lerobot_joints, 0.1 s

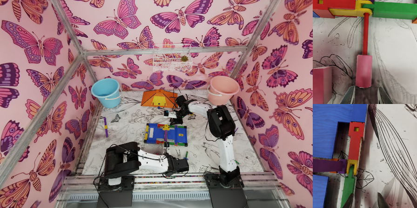R joints 25 128 91 -42 -30 -64, 383 -39 29, -5 53 -85, 100 3 -4, 26. L joints -83 104 53 -34 -31 -78, 125 17 15, 51 0 -86, -3 -100 -2, 28. Camera -118 65 872, 63 0 -78, -2 -100 -2
{"right_j1.pos": 24.7, "right_j2.pos": 127.8, "right_j3.pos": 91.1, "right_j4.pos": -41.7, "right_j5.pos": -29.6, "right_j6.pos": -63.9, "right_grip.pos": 28, "left_j1.pos": -83.1, "left_j2.pos": 103.9, "left_j3.pos": 52.9, "left_j4.pos": -34.1, "left_j5.pos": -30.9, "left_j6.pos": -78.4, "left_grip.pos": 30}

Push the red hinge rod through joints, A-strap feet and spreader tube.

{"right_j1.pos": 24.5, "right_j2.pos": 123.5, "right_j3.pos": 86.3, "right_j4.pos": -37.4, "right_j5.pos": -29.0, "right_j6.pos": -60.9, "right_grip.pos": 28, "left_j1.pos": -83.2, "left_j2.pos": 102.8, "left_j3.pos": 52.7, "left_j4.pos": -33.6, "left_j5.pos": -31.0, "left_j6.pos": -78.5, "left_grip.pos": 30}
